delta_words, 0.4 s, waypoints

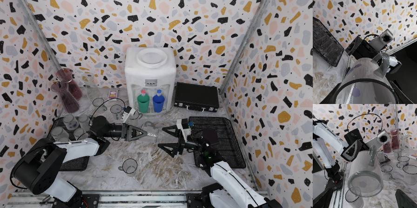R 54 614 337, -97 0 23, 22 28 94, 98. L -26 623 355, 99 -9 -6, -11 -88 -46, 73. Camera 872, 3 76 65, 100 -4 0

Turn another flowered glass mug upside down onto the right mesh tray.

R left 34 away 14 cw 2 close 1 L up 1 near 1 tipaway 0 close 19
